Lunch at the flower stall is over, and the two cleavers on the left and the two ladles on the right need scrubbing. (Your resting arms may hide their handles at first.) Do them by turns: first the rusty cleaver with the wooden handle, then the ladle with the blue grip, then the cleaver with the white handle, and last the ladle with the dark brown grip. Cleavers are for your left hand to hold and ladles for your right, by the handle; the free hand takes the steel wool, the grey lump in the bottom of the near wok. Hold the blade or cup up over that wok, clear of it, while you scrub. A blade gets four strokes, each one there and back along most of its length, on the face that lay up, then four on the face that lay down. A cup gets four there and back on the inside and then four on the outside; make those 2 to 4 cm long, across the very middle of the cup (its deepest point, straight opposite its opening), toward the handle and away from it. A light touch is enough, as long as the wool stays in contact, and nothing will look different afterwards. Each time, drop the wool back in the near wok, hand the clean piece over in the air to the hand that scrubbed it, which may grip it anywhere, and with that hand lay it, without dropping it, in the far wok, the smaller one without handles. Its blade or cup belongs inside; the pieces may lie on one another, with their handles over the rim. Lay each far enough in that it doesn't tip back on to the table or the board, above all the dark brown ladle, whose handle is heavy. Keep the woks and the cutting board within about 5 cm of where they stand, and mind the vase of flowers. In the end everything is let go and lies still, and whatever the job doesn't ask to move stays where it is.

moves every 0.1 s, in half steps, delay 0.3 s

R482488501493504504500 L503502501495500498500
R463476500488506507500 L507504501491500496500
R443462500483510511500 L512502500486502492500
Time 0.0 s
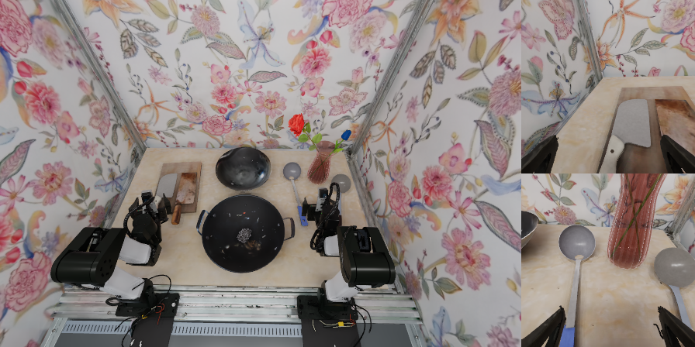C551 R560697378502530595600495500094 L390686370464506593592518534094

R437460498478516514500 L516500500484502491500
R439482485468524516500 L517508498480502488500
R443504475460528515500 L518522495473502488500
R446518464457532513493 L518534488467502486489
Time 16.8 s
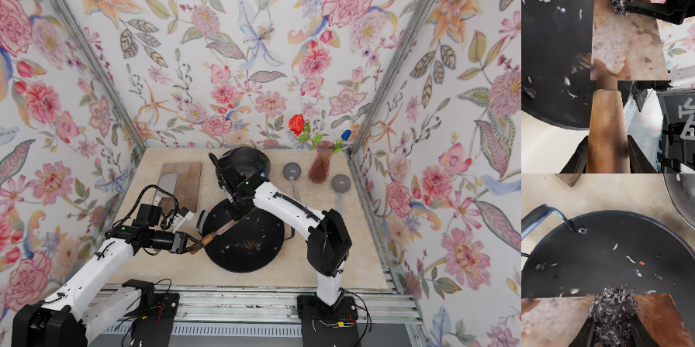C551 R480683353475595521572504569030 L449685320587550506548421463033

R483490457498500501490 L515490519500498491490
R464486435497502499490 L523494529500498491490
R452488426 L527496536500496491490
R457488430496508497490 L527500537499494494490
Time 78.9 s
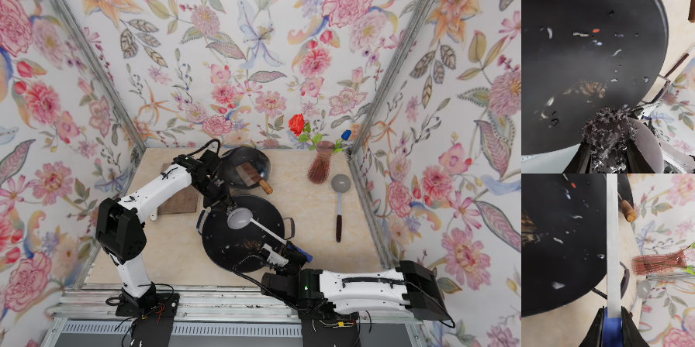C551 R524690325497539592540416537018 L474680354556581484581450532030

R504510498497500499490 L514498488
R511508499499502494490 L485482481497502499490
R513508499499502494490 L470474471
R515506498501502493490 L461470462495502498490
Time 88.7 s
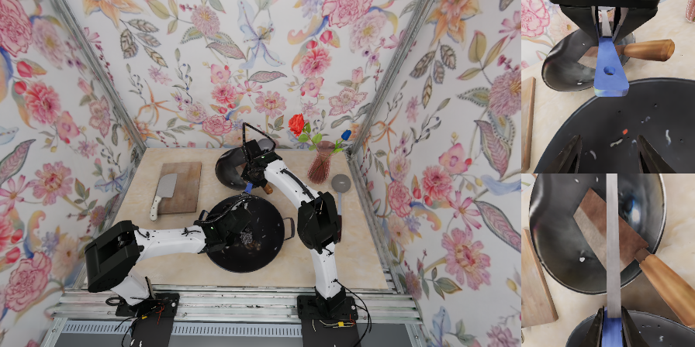C551 R491684392479588542590534472018 L480688363515545588590530469052

R481502506 L496442518539508497500
R486500503 L497444515530504493500
R490498503 L501450511522502490500
R492496502 L499462507515500490500
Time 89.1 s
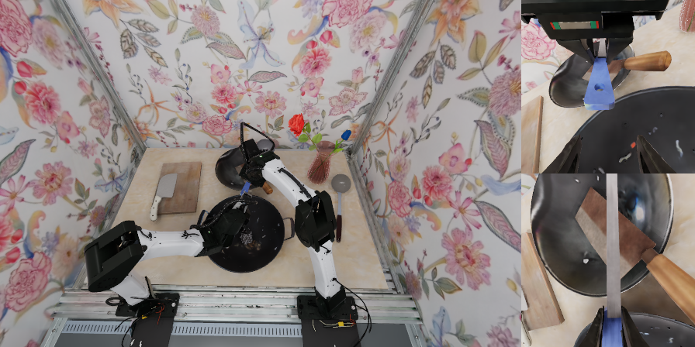C551 R489684393478588541588536469018 L480686365519535592587537468052

R492496502500494500490 L496472505511498491500
R492496502500494500490 L495476503510498492500
R494498501500494500490 L495480503508498493500
L495482503506498494500
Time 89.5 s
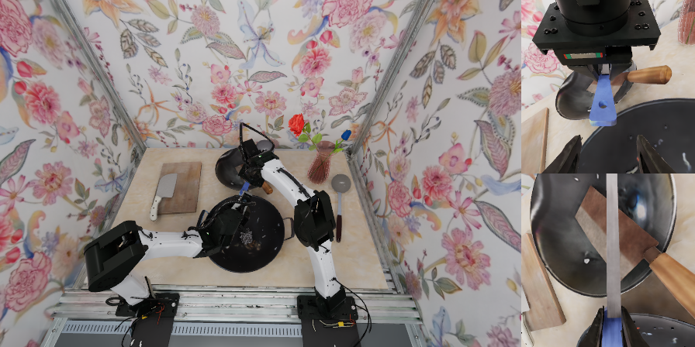C551 R488685393478589541587537468018 L481682366521528594586539469052

L495484503504498495500
L496488500
L497492499
L499496498
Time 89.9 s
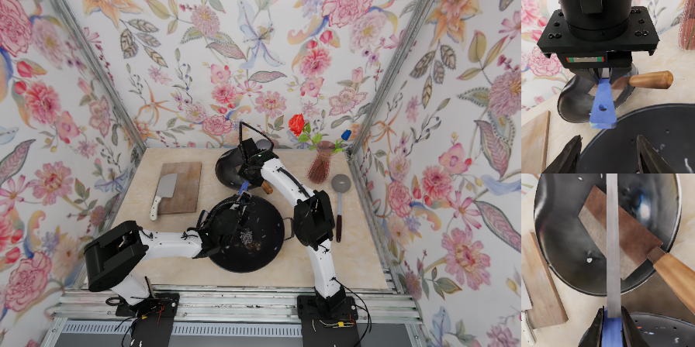C551 R487684393477588540588537469018 L481681366522525594587538470052

hold
hold
hold
hold
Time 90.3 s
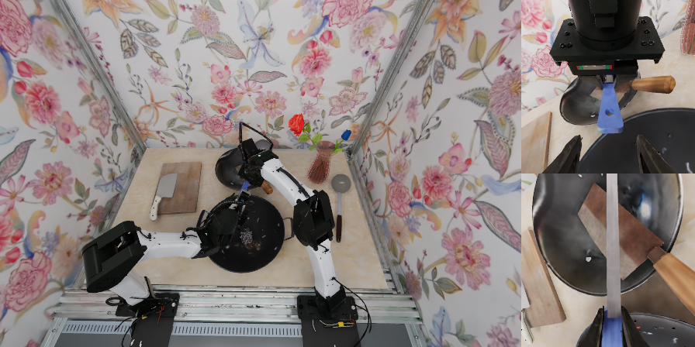C551 R487685393477589540588536470018 L480679366521523595588538471052

hold
L504506516
L506508536
L512512555
L523516567
L530514559
L530508545499506498500
L526502527501506497500
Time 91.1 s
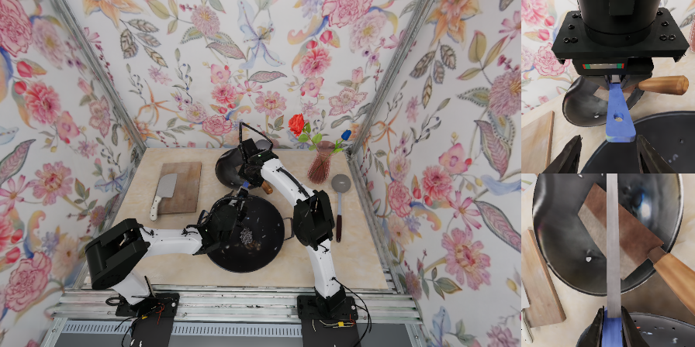C551 R487685393477589540588536470018 L479680371519524595588538473052

L523500517501506497500
L519504510
L516506509
L516506509
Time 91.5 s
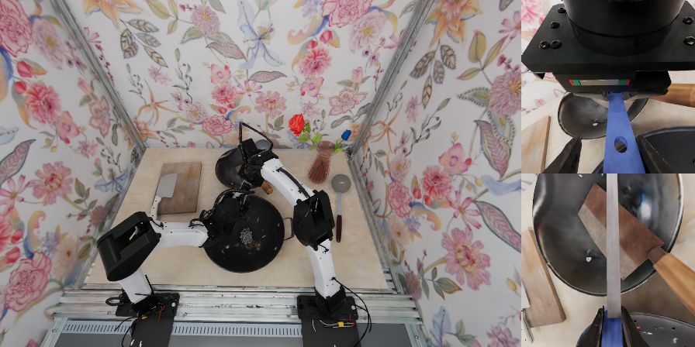C551 R487685393477589540588536470018 L480681377519524595588538473052

L515506510
L512504509500502500460
L507500505500502500460
L504498503501502497469
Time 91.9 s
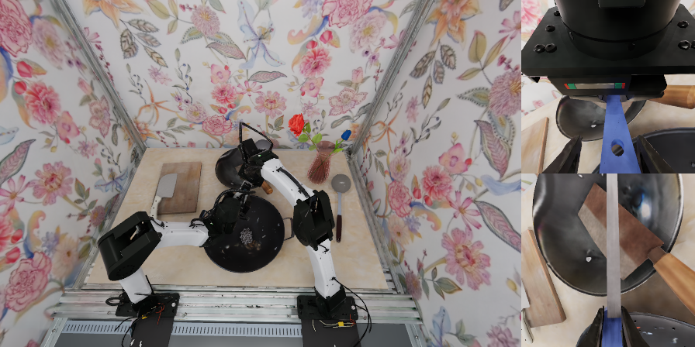C551 R487685393477589540588536470018 L481682377520524595588538472052

L499496503502500499476
L501496502500500500476
L499496503500500500476
R504502498499500498532
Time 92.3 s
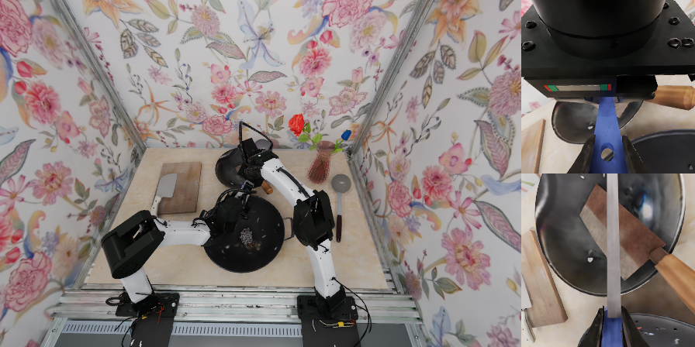C551 R487684394476588541588537471018 L483682378521524595588538471025

R502502499499500498532
R502502499499500498525
R504504498 L502494499
R503506496 L504492498
R503506496 L504492498
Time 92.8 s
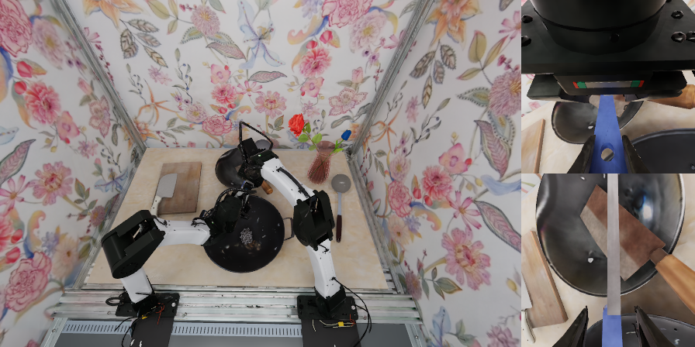C551 R487684394476588541588537471048 L482683378521525594587538470025

R504498491 L502494499
R507488487 L502496499
R510470481 L486492496503504494490
R514452476 L472488495503510489490
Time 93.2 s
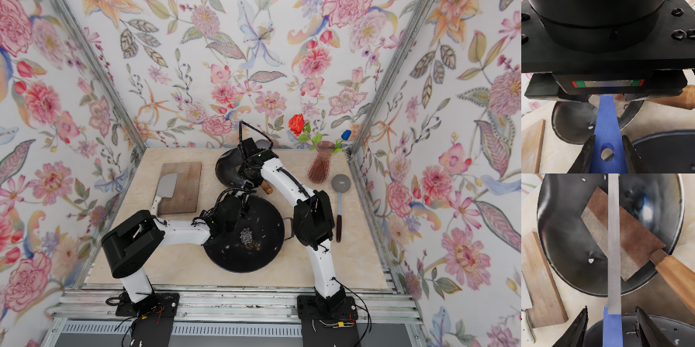C551 R487684394476588541588537471049 L482683379521525594587538470025

R516448464498496501500 L450484496504516482490
R521450454498492501500 L433474498505522477490
R519464435497488499500 L435456511505526472490
R517488420494484497500 L448448517504532470490
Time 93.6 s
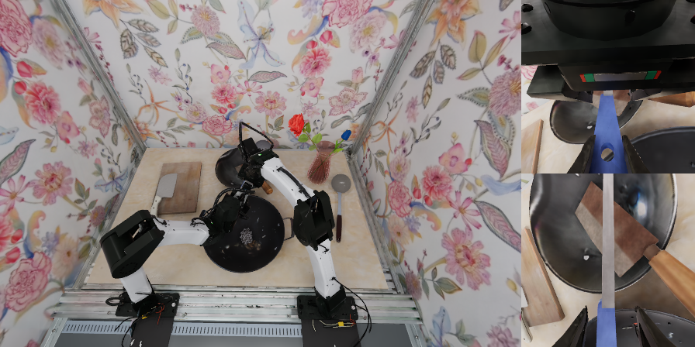C551 R489683391478590538589534470049 L479685378524526593587537467025

R509512408489480492505 L459452525501536472490
R499522407490476490505 L462462526496540472490
R493526408491474489506 L463480527491542475490
R494524410493474488500 L464486527489544476490
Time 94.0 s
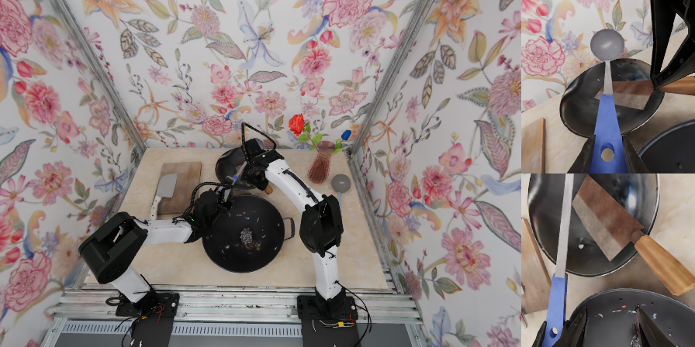C551 R492681382479591535592531474051 L466681384534524591588527460025

R495522416497474486506 L470492528488546479490
R497522420498476485500 L472502532488546479490
R498526421499476482506 L473522529486546483490
R499528423499476482500 L471538523483546486490
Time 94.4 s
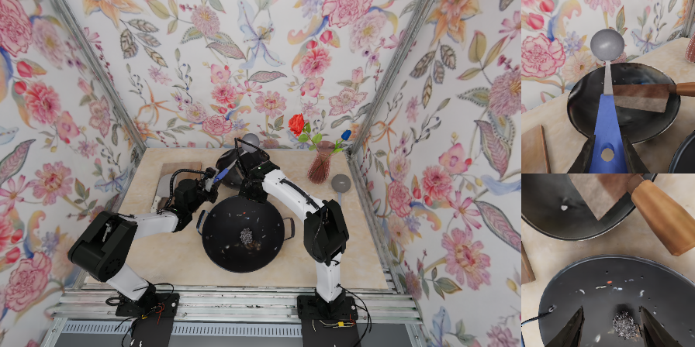C551 R490687368483595526597521486058 L454679392547524585584517448025

R499528423500478484500 L477540517483542489490
R500528429500480484500 L483536514484540493490
R502514451501488490500 L498524501490532494490
R503510460502490492500 L504520495491526496490
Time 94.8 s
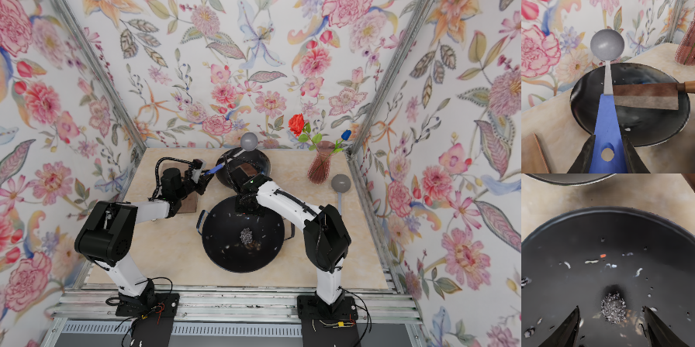C551 R489693356489597522599512498064 L446683400559526576578507437025

R507510462502494495500 L506520490492522498490
R505512459502494495500 L503520496493520499490
R506510460500494496500 L495522498493516499490
R505502477 L497518495493512499490
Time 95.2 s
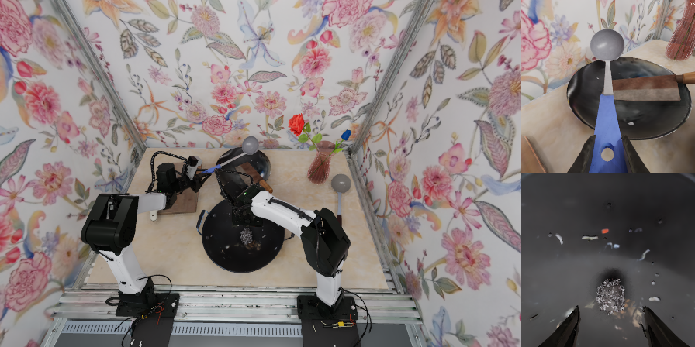C551 R487697348493598520600506506064 L443686403568528568571502429025

R507498480502500499500 L501514490493510499490
R508498482 L507510487495510498490
R508502477502500499500 L507508487496508497490
R507502476 L505506488496508497490
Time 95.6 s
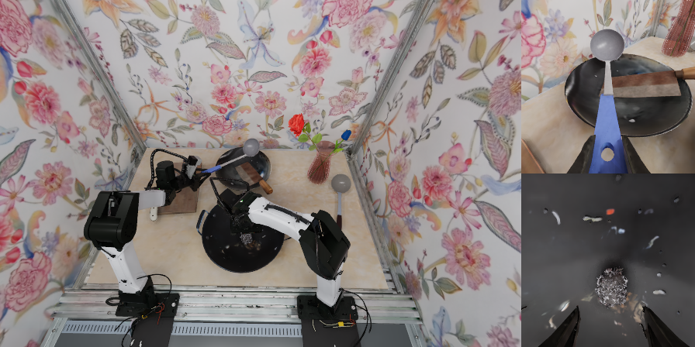C551 R486700343495598520599503511064 L442688405570530565568501426025

R506502478501500497500 L505506488496508497490
R506500478 L503506489496506497490
R508498482 L501506493
R510498485 L500506496
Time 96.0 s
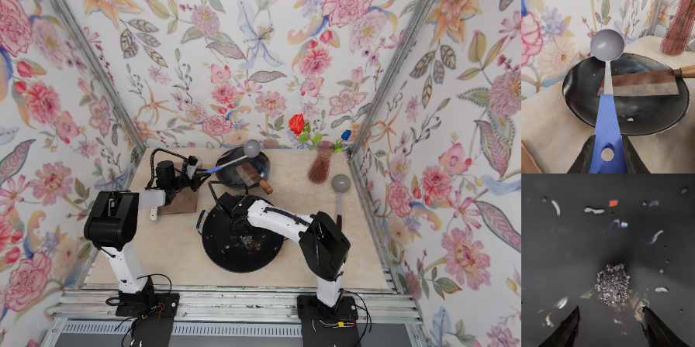C551 R486701341496598520599501513064 L443688404571530564567501425025

R513496491 L499506498
R511494491 L499506498
R511494491 L499504498
R511494491
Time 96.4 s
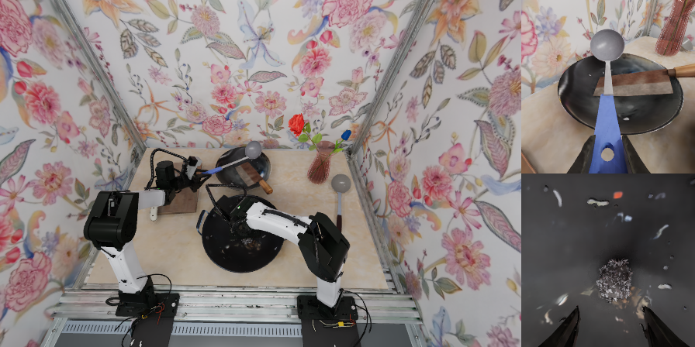C551 R486702339497598520599500515064 L443688403573529562565499424025

R508494493 L499504498
R504496495
R504500498
R504504498
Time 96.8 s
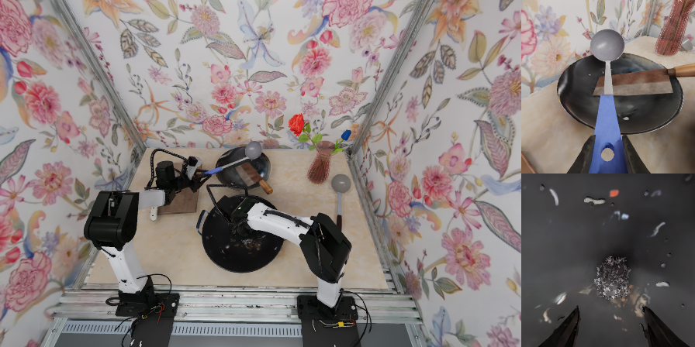C551 R487701339497598520599501513064 L443688403573529562565499424025

R504502498
hold
hold
hold
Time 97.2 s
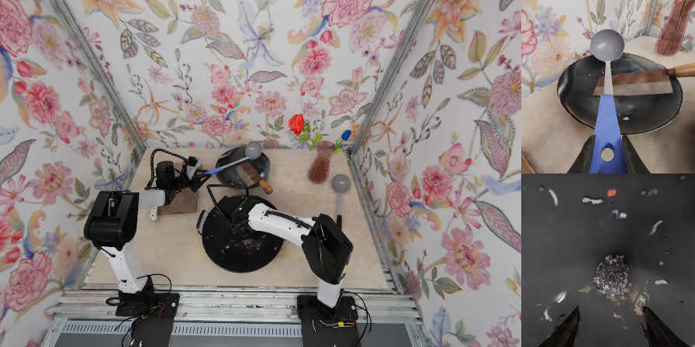C551 R487701338497598520599501512064 L443688403573529562565499424025

hold
hold
hold
L501516502501500502490
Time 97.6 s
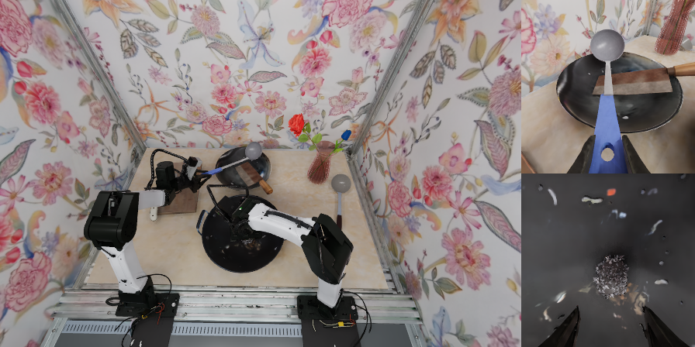C551 R487701338497598520599501512064 L443689403573530562565499424025

L504534503504500503490
L504546503
L504548503
L505528504508502502490
L505510509512502500490
L504506507508500502490
L505508504505500502490
